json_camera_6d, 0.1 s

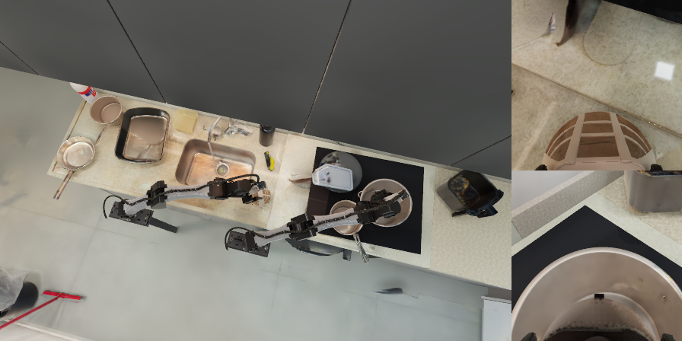R 609 127 1283, 73 -26 63, 51 82 -25, 72. L 15 103 1381, 72 7 69, 19 94 -30, 61. Camera 1477, 0 -30 -95
{"right": {"position": [0.609, 0.127, 1.283], "rotation": [0.450, -0.504, -0.737, 0.507, 0.823, -0.254], "gripper": 0.072}, "left": {"position": [0.015, 0.103, 1.381], "rotation": [0.670, -0.343, -0.658, 0.189, 0.936, -0.296], "gripper": 0.061}}

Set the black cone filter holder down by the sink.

{"right": {"position": [0.584, 0.136, 1.280], "rotation": [0.522, -0.462, -0.717, 0.448, 0.864, -0.231], "gripper": 0.031}, "left": {"position": [-0.003, 0.089, 1.360], "rotation": [0.678, -0.343, -0.650, 0.195, 0.937, -0.291], "gripper": 0.021}}
